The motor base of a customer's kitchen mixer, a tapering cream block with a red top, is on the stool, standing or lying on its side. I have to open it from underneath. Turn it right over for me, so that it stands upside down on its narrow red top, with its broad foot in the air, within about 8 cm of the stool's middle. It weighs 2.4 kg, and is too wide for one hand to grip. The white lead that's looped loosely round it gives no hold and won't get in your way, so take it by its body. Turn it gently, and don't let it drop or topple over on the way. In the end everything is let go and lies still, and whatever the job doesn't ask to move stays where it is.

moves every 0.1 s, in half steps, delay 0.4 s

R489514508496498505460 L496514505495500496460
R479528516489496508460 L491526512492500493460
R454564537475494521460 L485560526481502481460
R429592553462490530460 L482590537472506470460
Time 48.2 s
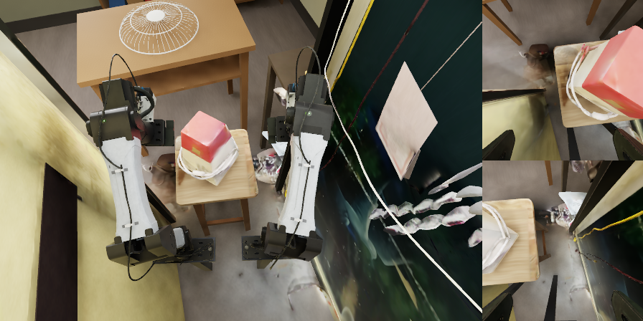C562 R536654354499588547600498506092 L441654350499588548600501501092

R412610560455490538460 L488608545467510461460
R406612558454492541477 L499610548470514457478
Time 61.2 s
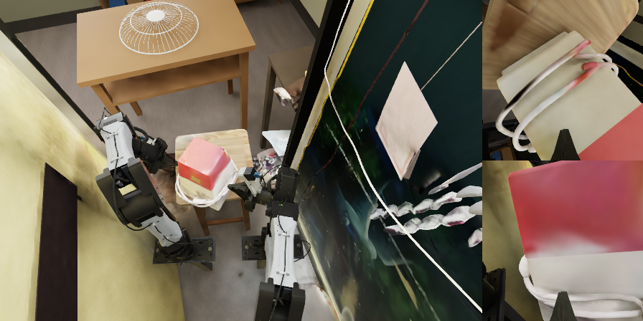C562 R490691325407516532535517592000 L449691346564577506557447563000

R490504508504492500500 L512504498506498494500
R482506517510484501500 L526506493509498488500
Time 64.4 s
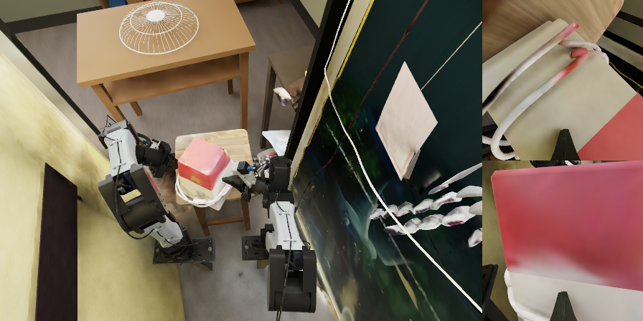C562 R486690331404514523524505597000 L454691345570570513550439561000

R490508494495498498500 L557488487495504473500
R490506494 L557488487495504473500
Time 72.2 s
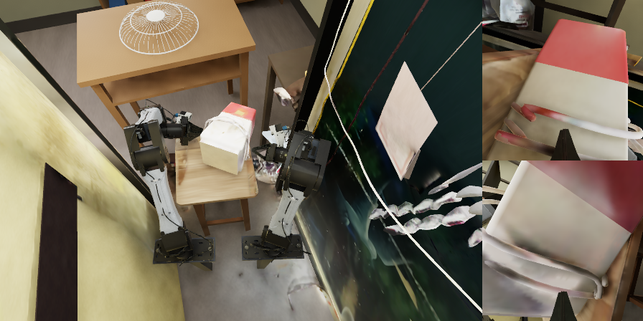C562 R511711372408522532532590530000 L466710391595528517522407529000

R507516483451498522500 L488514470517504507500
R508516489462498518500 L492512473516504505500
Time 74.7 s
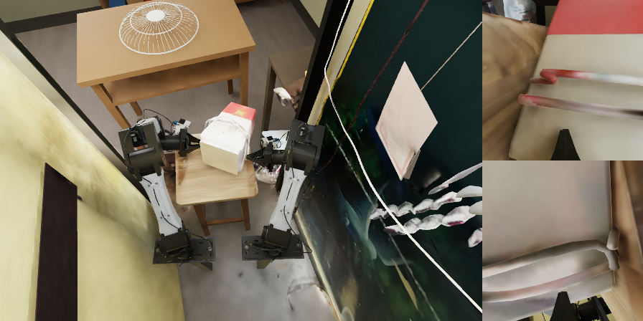C562 R505714366401513508510594468000 L466714380594530517528405513000

R464472526508504510500 L565488478490512490500
R463468529508506511500 L572484477489514488500
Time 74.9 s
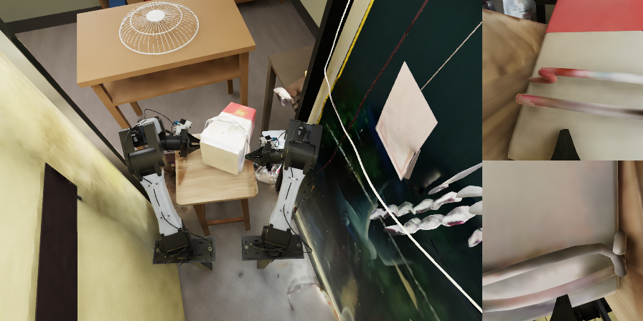C562 R504714366401513506510594467000 L466714380594530516529405512000

R460464531509508513500 L575482475487514484500
R457462535510508515500 L581480474487514484500
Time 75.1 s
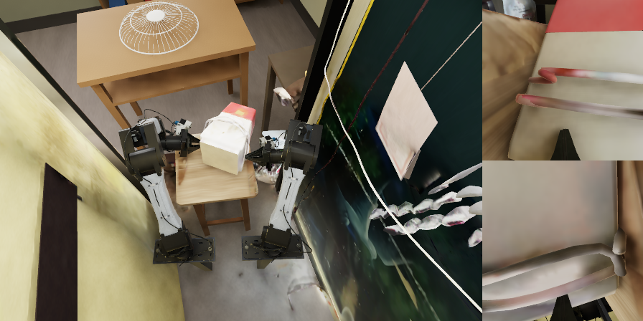C562 R504714366401513506510594467000 L466714380594530517529405512000

R457462535510508515500 L580480475487514484500
R457462535510508515500 L580480475486514483500
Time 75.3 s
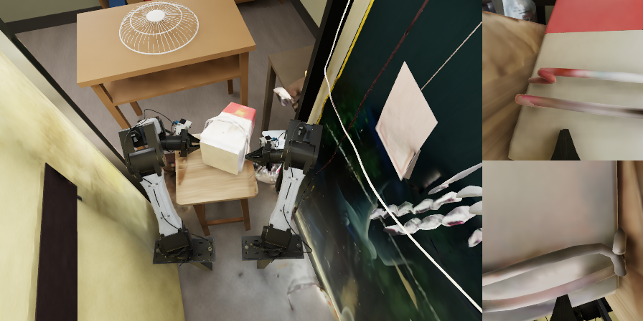C562 R504714366401513506510594467000 L466714380594530517529405511000

R457462535510508515500 L580480475484514484500
R457462535510508515500 L580480475484514484500
R457462535509508513500 L580480475484514484500
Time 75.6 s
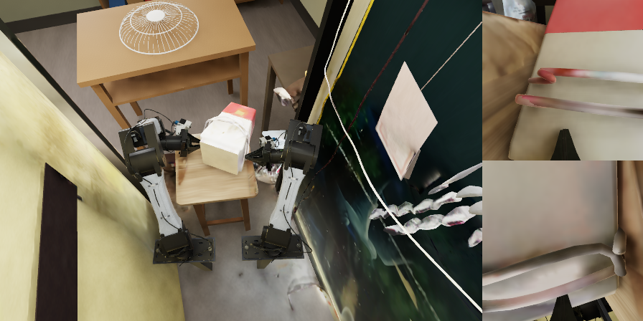C562 R504714366401513506510594467000 L466714380594530517529405511000

R457462535509508513500 L580480475484514484500
R459462534509508513500 L580480475484514484500
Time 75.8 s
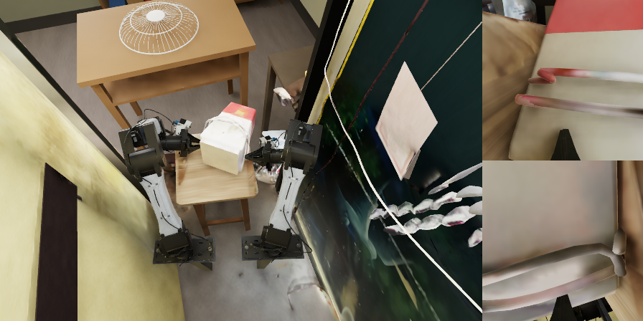C562 R504714366401513506510594467000 L466714380594531517529405510000

R459462534509508513500 L580480475484514484500
R457454537510510515500 L580466479489512479500
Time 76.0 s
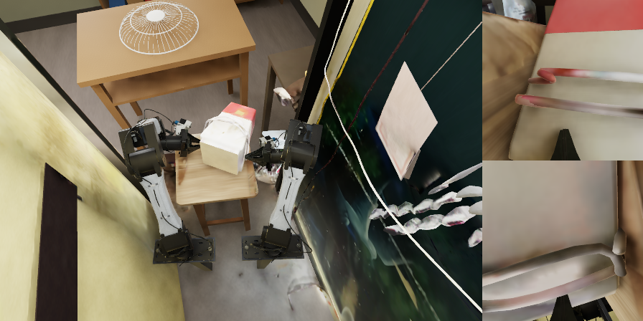C562 R504714366401512506510594467000 L466714380594531517529405510000

R459448541511512517500 L583454484491510475500
R461444533511514517500 L581448474490508474500
R463442525513516516500 L581440465490506474500
R467440511513516516500 L580438450490504474500
R466436496514514513500 L576434443489502472500
R467436481516510509500 L574432439486502471500
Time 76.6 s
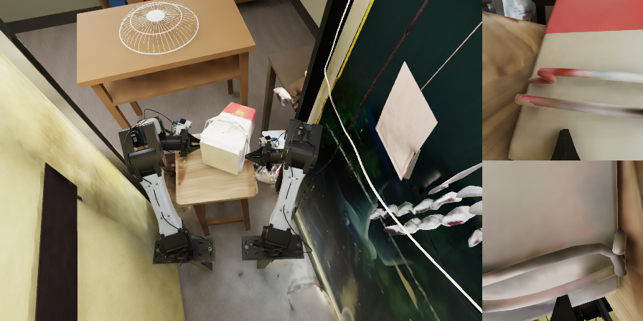C562 R505714366401512506510594466000 L466714379594531517529405510000

R468436474516506505500 L572430440487500468500
R469438472514504504500 L571428443489498467500
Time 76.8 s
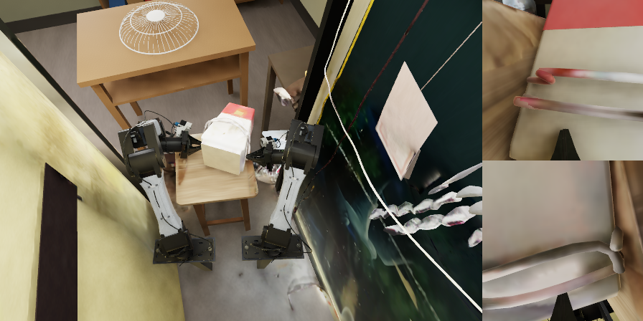C562 R506714366401512509508594466000 L467714377594531517530405511000

R469440469515504503500 L570430444491496466500
R468444463513502502500 L566430446491496466500
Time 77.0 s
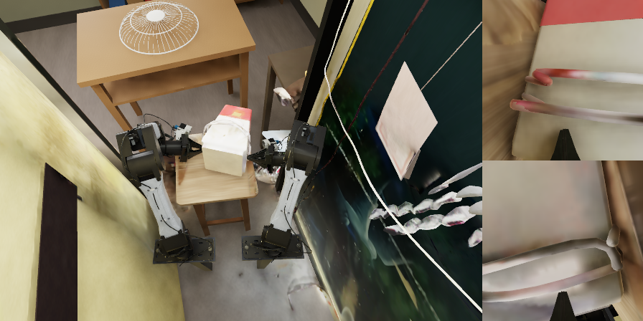C562 R507713364401510513505594465000 L467713372593533517531406512000

R470444462513502502500 L564426447490494465500
R472442461512502500500 L563424448492494464500
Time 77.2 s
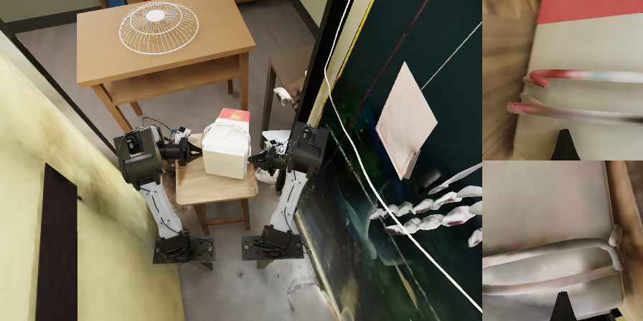C562 R508712362402510516504594467000 L468712367593534517531406514000

R472446461512502500500 L562422450491492462500
R471448459509500500500 L561422453492490461500
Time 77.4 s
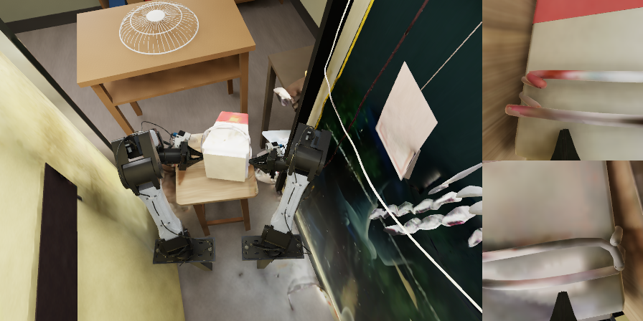C562 R508711359402511518505595468000 L468711363592535518532407516000

R470452457507500501500 L557420455491488459500
R471454455506500499500 L556418456493486458500
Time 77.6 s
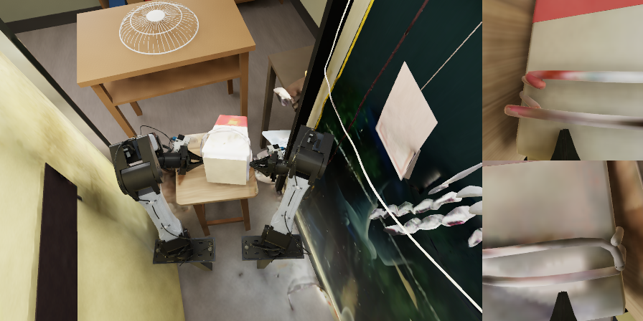C562 R509709355403512520505595469000 L468710358591536519533407518000

R470458450 L552414458494484455500
R471460447502498499500 L550410459493482454500
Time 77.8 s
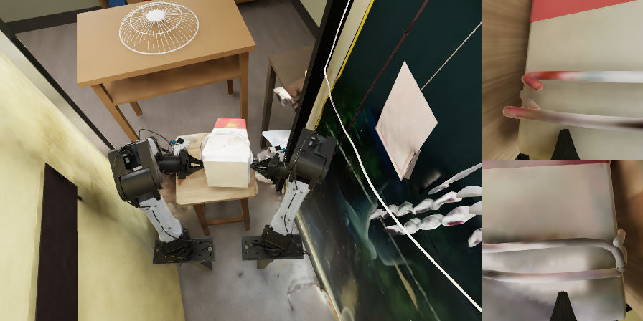C562 R510708353403513522506595471000 L469709353590538519534408519000

R469462444501498497500 L549408464494480451500
R468462442503496496500 L545406466496476450500
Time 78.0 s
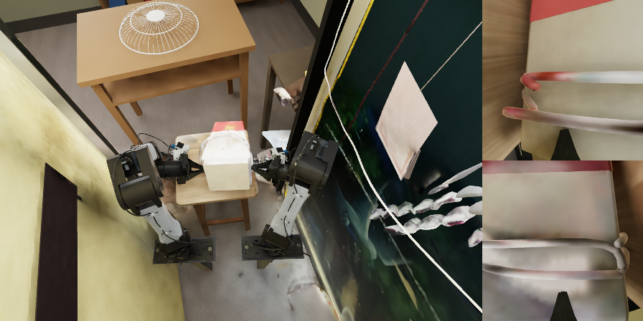C562 R510706350404513525506596472000 L470708348589540520536409521000

R467464440500496496500 L546406468496474450500
R465466440498494496500 L545402469496472450500
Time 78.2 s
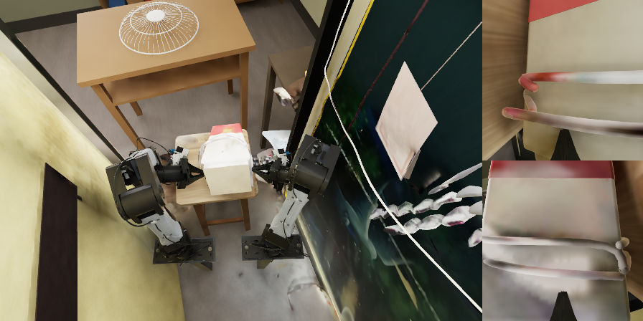C562 R511704348405514528506596473000 L470707343588542522537410523000

R463464440495494496500 L543400470495472448500
R462462443495492496500 L542396473494470444500
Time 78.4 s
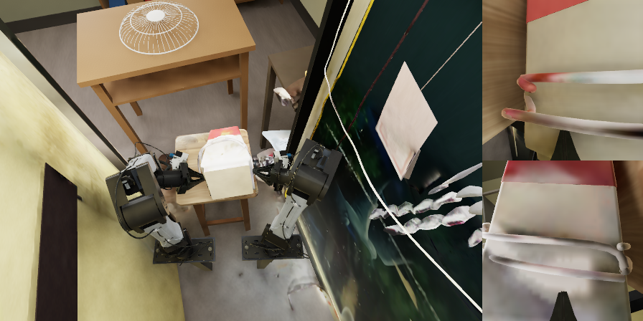C562 R511702345406514531507597476000 L471705339587543524537411526000

R462462443494492497500 L541392475496468443500
R460456451496488497500 L537384484497468440500
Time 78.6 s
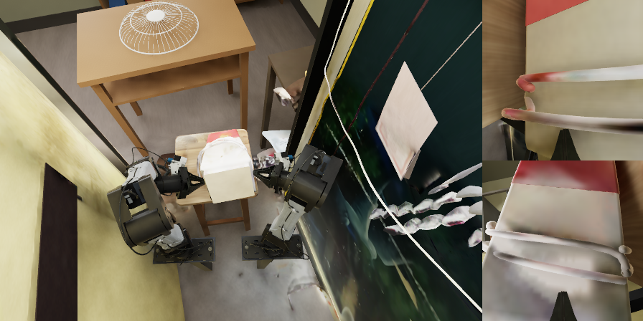C562 R511700343407516533508597478000 L471704335585544528537411528000

R459452459498484496500 L535376492500468438500
R456452474500478496500 L534372513504476436500
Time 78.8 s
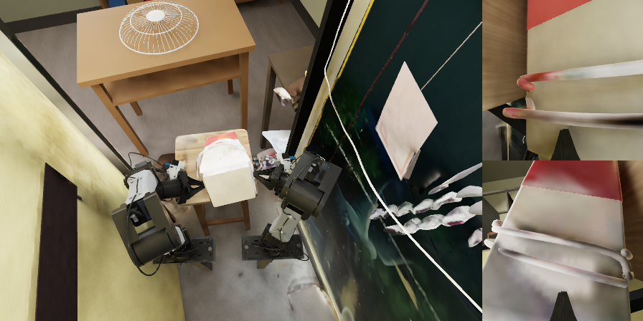C562 R511697340408517535511597480000 L471702331582547532537413532000

R456450490504474495500 L533366532509484433500
R453450501504472495500 L532364551509496433500
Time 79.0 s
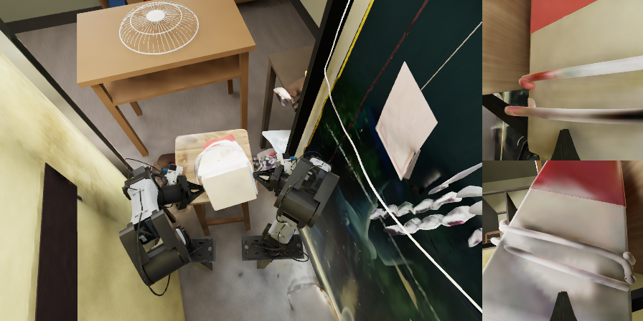C562 R511694338409518536512597481000 L471700327579549537536415538000

R457462492499478498500 L533368553516498437500
R457464496499478498500 L535364560519502439500
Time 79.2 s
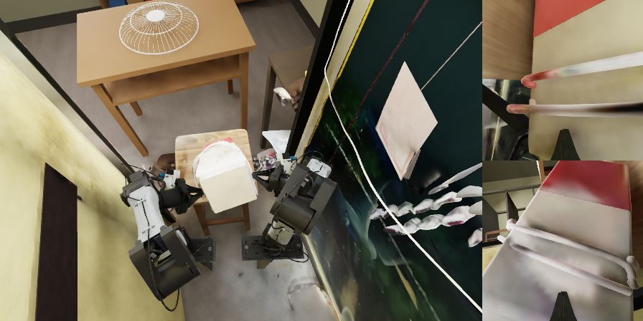C562 R510691337409519536513598482000 L471698324576551541534416543000

R450460504499472498500 L535362572518504440500
R450464500500474500500 L533364569521504438500
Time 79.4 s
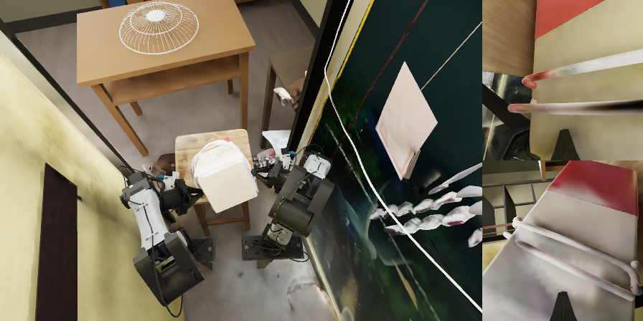C562 R509688339408520533516598486000 L471696324575552541531418548000

R447464504496472500500 L531362577520504437500
R450474491492476502500 L534372566524502439500
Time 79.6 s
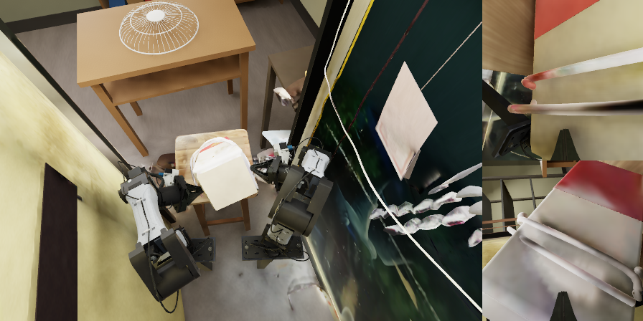C562 R509686341407521530518598488000 L471695325576553538531419551000

R444464506495474503500 L533366582526502440500
R446472493493478504500 L534374570527500442500
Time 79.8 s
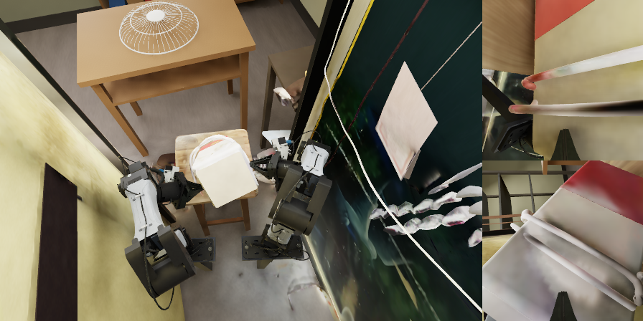C562 R508683344406522527521597493000 L471693327577554535532421553000

R442462507496474505500 L532366583524502439500
R444468494494478506500 L536376569524502439500
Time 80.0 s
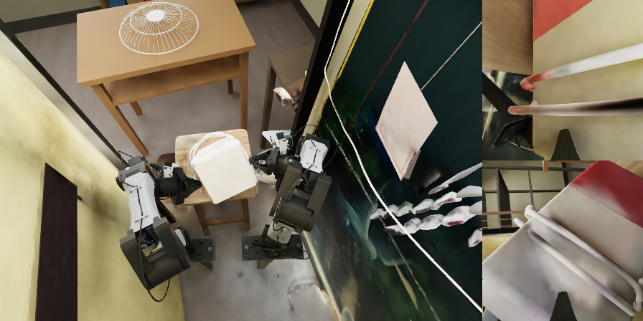C562 R507682346406523525522597494000 L470691329578554532531422555000

R440460510498476508500 L534374584526502438500
R434452520499476510500 L534372588526502438500
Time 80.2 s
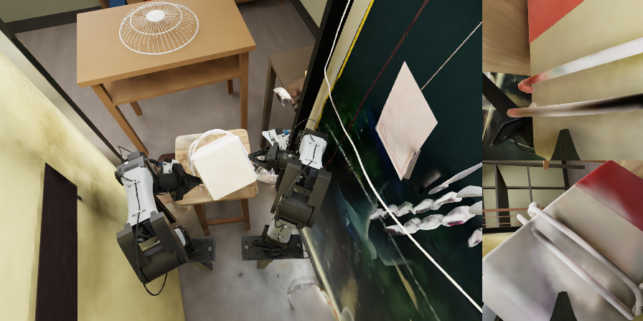C562 R507681349405524523523597496000 L470689332579553531531422555000

R434454513501480511500 L539378579524500439500
R429452516500480512500 L537382580522500440500
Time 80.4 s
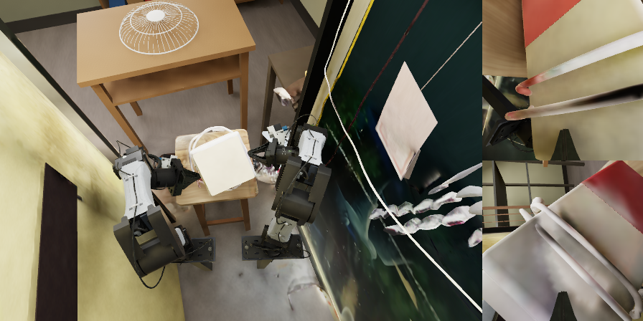C562 R506680351405525520524597496000 L469687335579553530531423555000

R426450522499480514500 L541384583518502440500
R419448540498478517500 L539386597517504439500
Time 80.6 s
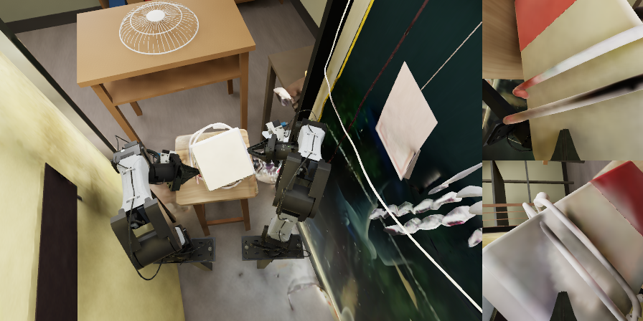C562 R506679354405525517525597497000 L468685338580552530530422555000

R414448542496478518500 L545390599516504437500
R411456542492480518500 L547404595515502440500
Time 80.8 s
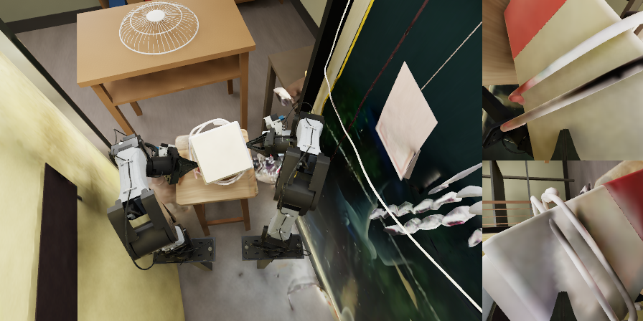C562 R505678358405526515526597499000 L467684343581550530529421554000

R408462532491480516500 L550412587514504442500
R410464515491480516500 L553418564508506443500
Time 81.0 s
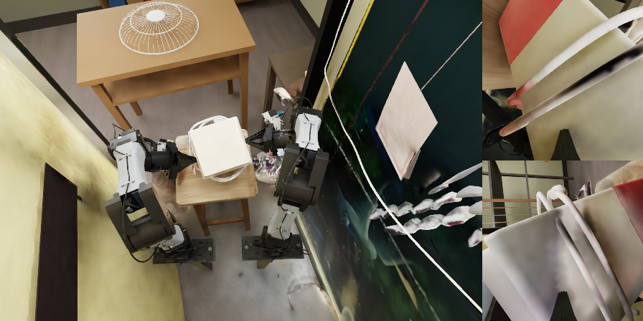C562 R504677362404526513526596500000 L465682347582549530528421554000

R411468508491480516500 L558426553507508446500
R412472502493480515500 L560430547509510450500
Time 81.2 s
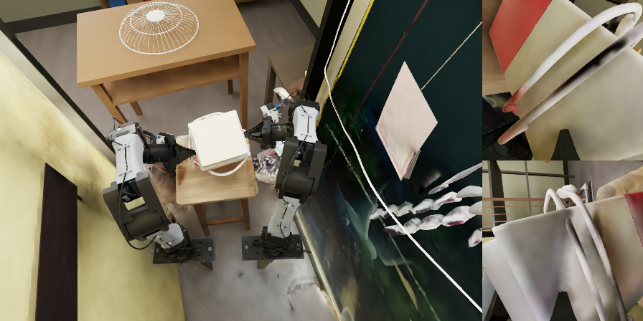C562 R503676368404526511526597500000 L464681354583547531525420554000

R409472497493480515500 L562432543508512452500
R408472491492480514500 L562436539508512452500
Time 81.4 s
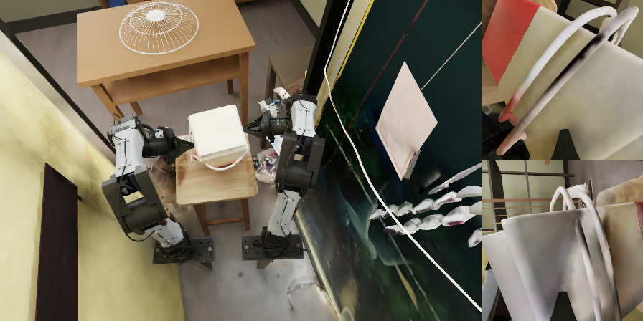C562 R502677373404526510526597499000 L463680359583544533522418553000

R410470481493480513500 L565436531508512457500
R411472478493480513500 L564438526507512458500
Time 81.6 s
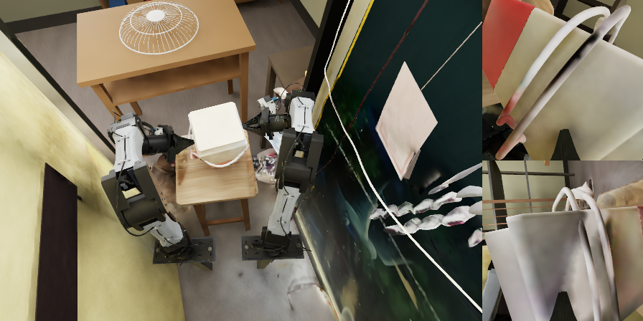C562 R502677376404525509525597497000 L463680362584543534519418554000

R409474479494478510500 L566442525507514458500
R409478484494478510500 L568446524507516458500
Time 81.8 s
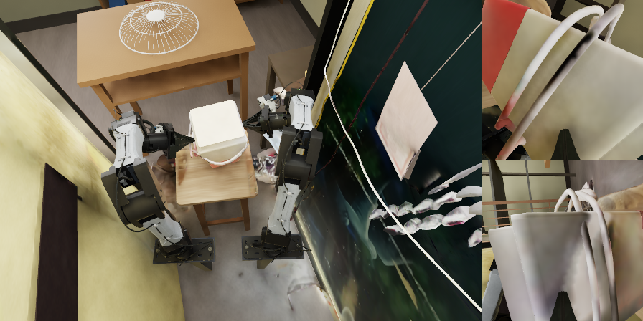C562 R501678378403525509524597496000 L462680365584541534518418555000

R406480483494478510500 L569448526505516459500
R408478477494478510500 L571448521506516460500
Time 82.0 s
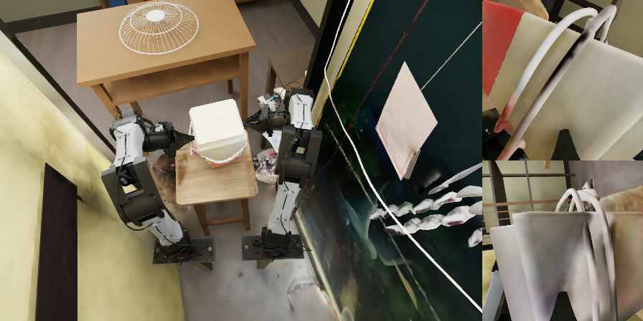C562 R501678379403524509524597495000 L462680366584540536517418554000

R408476473494478510500 L570448516504518461500
R408476473497478511500 L572450511505518463500
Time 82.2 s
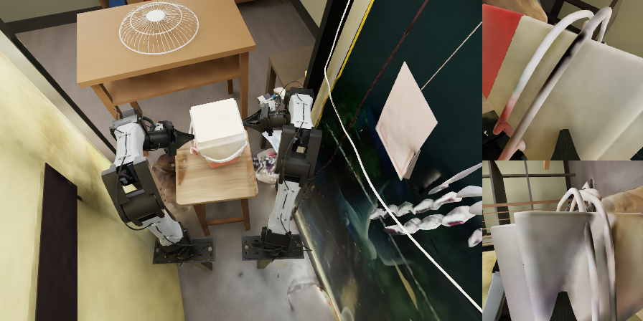C562 R501678380403524509524597494000 L462681368584540536516417554000

R409476472497478511500 L571450509505520463500
R412476473497478511500 L573450508505520463500
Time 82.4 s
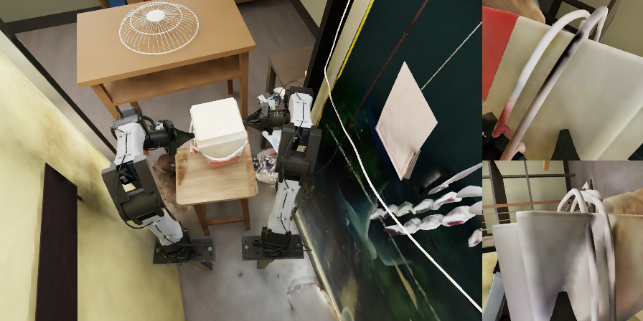C562 R502679381403524509524597494000 L462681369584539537514417554000

R412476473497478511500 L572452506505520463500
R410476474497478511500 L572450506505520463500
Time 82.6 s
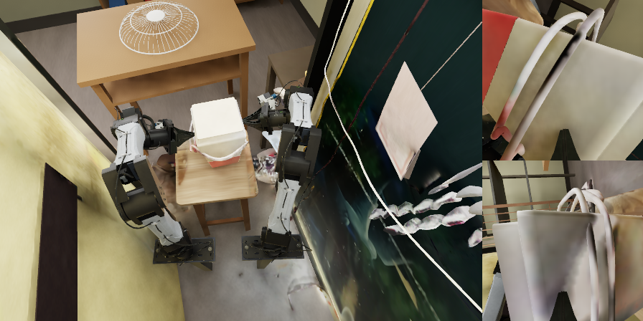C562 R502679382403525509524597493000 L462680369584538538514417554000

R411476475498480513500 L572452506505520463500
R410476476498480513500 L572452506505520463500
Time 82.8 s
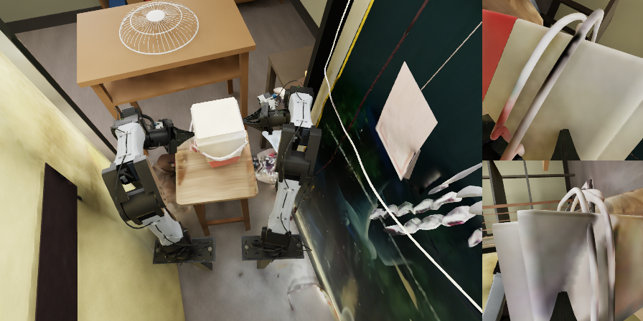C562 R502679382403525508524597493000 L462680370584538538513417554000

R410476476498480513500 L572452506505520463500
R410476476498480513500 L572452506505520463500
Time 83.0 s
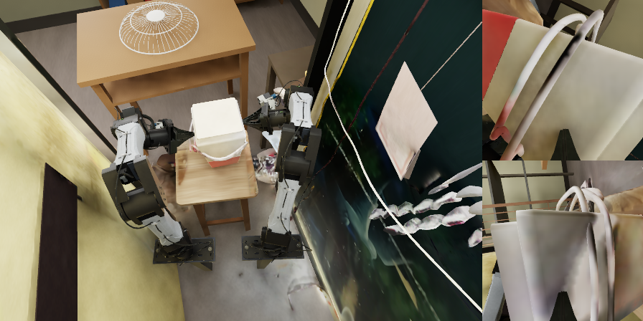C562 R502679381404526508525597493000 L462680370584538538513417554000

R410476476498480513500 L572452506505520463500
R410476476498480513500 L572450506505520463500
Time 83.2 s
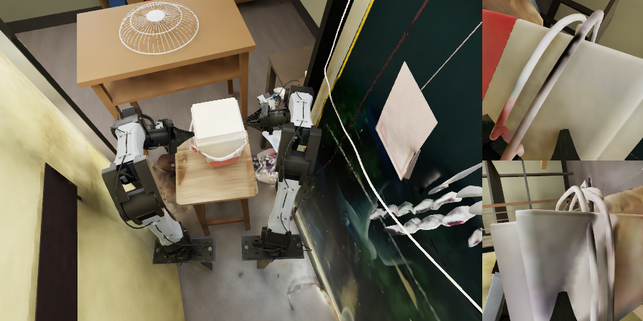C562 R502679381404526508525597493000 L462680370584538538513417554000

R428480478497484511500 L562460505504516470500
R446484480498488508500 L549470503504512477500
R464490481498492505500 L536480499501510486500
R483494482499496503500 L524492494501506493500
R497496479499502507500 L513496491501502497500
R513498477501510511500 L504502486500498500500
